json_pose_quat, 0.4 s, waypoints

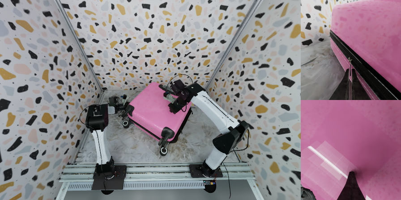R 323 -94 234, 15 24 -96, 63 -77 -9, 0. L 482 191 87, 26 -96 -10, -92 -28 29, 5. Camera -58 63 802, 64 -2 -77, -1 -100 1
{"right": {"position": [0.323, -0.094, 0.234], "rotation": [0.089, -0.935, -0.325, -0.110], "gripper": 0.000}, "left": {"position": [0.482, 0.191, 0.087], "rotation": [0.482, 0.650, -0.359, 0.465], "gripper": 0.005}}

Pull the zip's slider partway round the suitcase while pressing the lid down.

{"right": {"position": [0.314, -0.095, 0.206], "rotation": [0.080, -0.940, -0.327, -0.055], "gripper": 0.001}, "left": {"position": [0.535, 0.157, 0.077], "rotation": [0.470, 0.700, -0.336, 0.420], "gripper": 0.000}}
